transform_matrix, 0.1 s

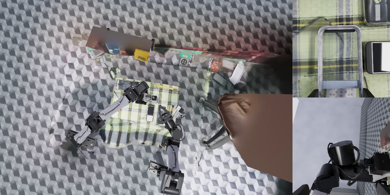R 412 -126 223, 64 77 2, 8 -5 -100, 85. L 440 -24 43, 5 -46 -89, -98 -20 5, 52. Camera 380 -46 1331, 5 2 -100, 35 -94 0
right matrix: 0.761 0.078 0.644 0.412 -0.642 -0.046 0.765 -0.126 0.090 -0.996 0.015 0.223; gripper: 0.085
left matrix: 0.200 -0.979 0.049 0.440 -0.865 -0.200 -0.460 -0.024 0.460 0.050 -0.887 0.043; gripper: 0.052

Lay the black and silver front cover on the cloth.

right matrix: 0.757 0.065 0.650 0.416 -0.649 -0.044 0.760 -0.124 0.078 -0.997 0.009 0.213
left matrix: 0.355 -0.935 -0.017 0.440 -0.740 -0.270 -0.616 -0.029 0.571 0.231 -0.788 0.092; gripper: 0.048
